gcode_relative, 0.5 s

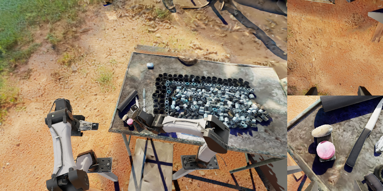R 223 47 104, 50 38 -78, 60 -80 -1, 46. L 159 349 172, 23 -3 -97, -97 5 -23, 51. Camera -159 25 955, 55 -2 -83, -3 -100 0

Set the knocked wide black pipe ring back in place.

T1 G91 G1 X-5.1 Y-18.7 Z-2.2 A1.1 B-6.4 C-19.8 S46.1
T2 G91 G1 X0.0 Y0.0 Z0.0 A0.0 B0.0 C0.0 S52.1
